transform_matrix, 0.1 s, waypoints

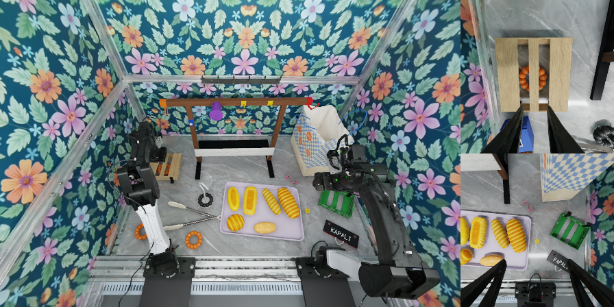R 251 -313 247, 41 0 -91, 0 -100 0, 93. L 455 424 118, 23 1 -97, 2 -100 0, 35. Camera -127 72 901, 63 -1 -78, 0 -100 1
right matrix: 0.912 0.001 0.409 0.251 0.002 -1.000 -0.001 -0.313 0.409 0.002 -0.912 0.247; gripper: 0.093
left matrix: 0.974 0.025 0.225 0.455 0.023 -1.000 0.010 0.424 0.226 -0.004 -0.974 0.118; gripper: 0.035

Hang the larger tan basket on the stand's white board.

right matrix: 0.908 -0.003 0.420 0.251 -0.001 -1.000 -0.004 -0.313 0.420 0.003 -0.908 0.247
left matrix: 0.979 0.024 0.202 0.459 0.024 -1.000 0.006 0.428 0.202 -0.001 -0.979 0.108; gripper: 0.034
